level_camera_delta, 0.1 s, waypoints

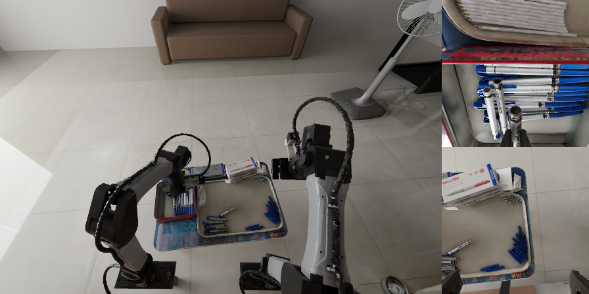R 230 512 325, 0 88 48, 100 0 0, 93. L -178 737 360, -1 100 1, 16 1 -99, 8. Camera 824, 0 76 64, 100 -1 0

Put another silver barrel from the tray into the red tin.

R500500500 L498527503498500500496
